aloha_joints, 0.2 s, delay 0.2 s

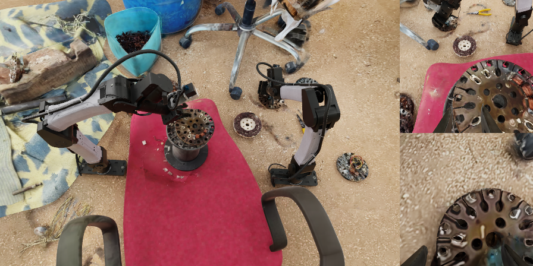R joints 15 110 61 -3 15 16, 459 -341 47, 65 -9 -76, -11 -99 3, 75. L joints -76 88 105 -63 -6 -1, 116 44 357, 29 -66 -70, -94 -34 -7, 29. Camera -294 -22 1043, 43 2 -90, 5 -100 0
[-1.326, 1.528, 1.838, -1.095, -0.106, -0.019, 0.32, 0.263, 1.926, 1.064, -0.046, 0.270, 0.273, 0.81]

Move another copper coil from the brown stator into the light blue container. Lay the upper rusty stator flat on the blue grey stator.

[-1.567, 1.645, 1.939, -1.123, -0.211, -0.151, 0.31, 0.265, 1.925, 1.077, -0.045, 0.271, 0.270, 0.82]
